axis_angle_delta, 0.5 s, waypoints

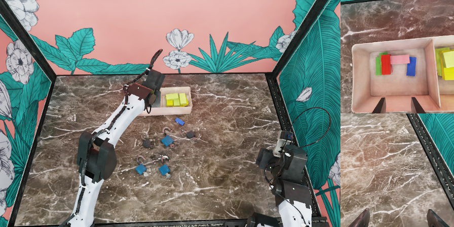R 257 -384 138, 71 -23 -67, -30 -95 0, 68. L 525 80 110, 53 7 -84, -1 -100 -10, 29. Camera -10 3 920, 49 -2 -87, -3 -100 0

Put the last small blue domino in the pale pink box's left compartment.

right position: 0.0 0.0 0.0; rotation: -0.38 -0.08 -0.92 0.1; gripper: 6.8
left position: -4.4 -5.6 1.7; rotation: -0.14 0.06 -0.99 13.1; gripper: 4.5
